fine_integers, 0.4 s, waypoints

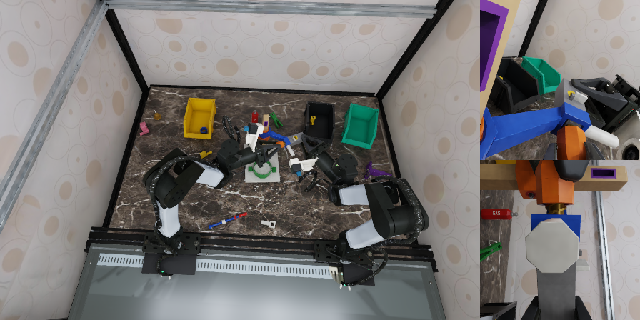R 354 -148 189, 78 63 3, -3 0 100, 24. L 322 -51 190, 42 -91 1, -79 -36 49, 23. Camera -156 48 978, 46 3 -89, 5 -100 0
35370,-14755,18906,7785,16612,16963,2398,32158,-5120,19009,16049,-5209,11500,2293

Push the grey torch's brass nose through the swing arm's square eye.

35400,-14792,18894,7810,16597,16942,0,32143,-5225,19099,14711,-10780,16179,1842
